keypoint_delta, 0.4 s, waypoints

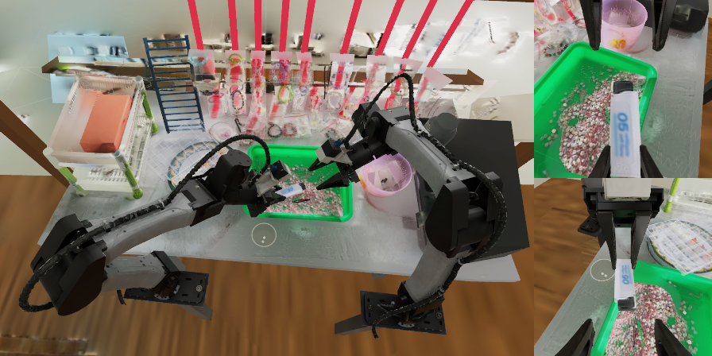R 140 681 381, -81 52 -26, -30 1 95, 54. L 46 718 351, 79 56 25, 32 -2 -95, 25. Camera 871, 2 87 48, 100 -2 0

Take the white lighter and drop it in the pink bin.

R500500500501500496499500504 L502495501503495504507494495
